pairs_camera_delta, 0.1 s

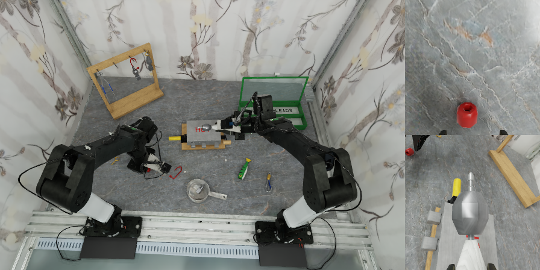R 63 -30 872, -87 5 50, -3 -100 4, 24. L -230 130 931, -2 53 85, -36 79 -50, 38. Camera 903, 1 -53 -85

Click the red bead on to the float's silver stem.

R: position x=+0 y=+0 z=+0 grip=-24 | L: position x=+4 y=+1 z=+12 rotation rx=+0.5 ry=+1.3 rz=+1.1 grip=-1
